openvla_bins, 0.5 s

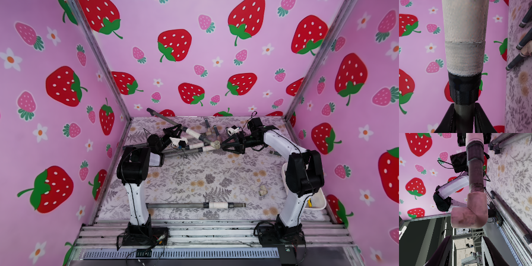R 122 62 805, -98 19 -2, 13 71 69, 38. L -110 -32 964, 65 -65 38, 20 63 75, 21. Camera 894, -2 -64 -77

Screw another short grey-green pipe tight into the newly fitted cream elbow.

163 121 148 99 190 152 104 116 118 132 117 123 120 0
